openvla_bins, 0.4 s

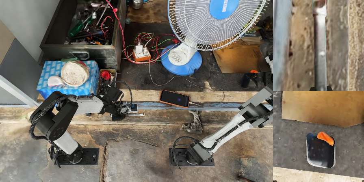R 645 -72 838, 1 -14 99, 99 -14 -3, 93. L -56 135 925, 52 37 77, 3 89 -45, 12. Camera 855, -2 -49 -87

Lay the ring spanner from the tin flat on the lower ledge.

128 128 128 128 128 128 255 121 135 140 118 115 129 0
